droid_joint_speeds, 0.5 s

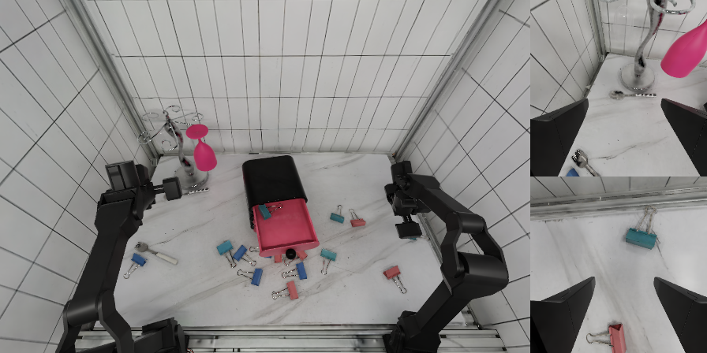R joints -8 107 78 -51 19 82, 368 -411 80, 12 -35 -93, -99 1 -13, 69. L joints 14 76 63 -25 0 0, 386 400 234, 76 19 -62, 24 -97 0, 86. Camera -41 58 802, 64 0 -77, 0 -100 0

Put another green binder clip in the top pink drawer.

[-0.24, 0.15, 0.03, 0.00, 0.00, 0.27, 0.21, 0.00, 0.00, 0.00, 0.00, 0.00, 0.00, 0.00]
